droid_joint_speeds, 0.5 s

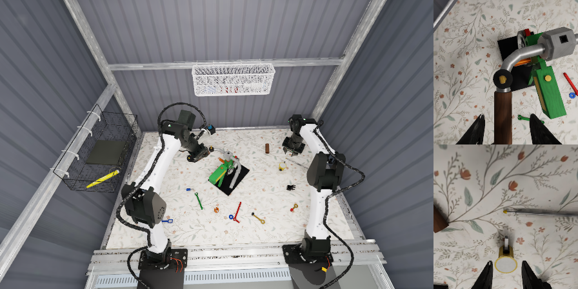R joints -3 132 122 -76 3 32, 466 -336 91, 8 -5 -100, -57 -82 -1, 32. L joints -18 104 110 -72 19 35, 381 127 248, 28 -42 -86, -84 -55 0, 49. Camera -118 74 898, 64 -1 -77, -3 -100 -1

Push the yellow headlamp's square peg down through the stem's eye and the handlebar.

[-0.01, 0.00, -0.10, 0.06, 0.00, 0.01, 0.67, 0.00, 0.00, 0.00, 0.00, 0.00, 0.00, 0.47]
